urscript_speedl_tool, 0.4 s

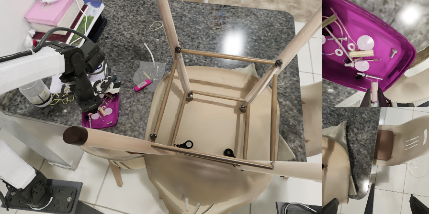R 471 392 320, 3 87 50, 100 1 -9, 92. L -259 630 397, -1 100 -2, 56 -1 -83, 7. Camera 707, -4 84 54, 100 5 0

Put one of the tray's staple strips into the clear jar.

speedl(in_tool([0.000, 0.000, 0.000, 0.00, 0.00, 0.00]), a=5) # right
rq_move(0) # right
speedl(in_tool([-0.018, -0.024, -0.022, -0.01, 0.06, 0.00]), a=5) # left
rq_move(247) # left
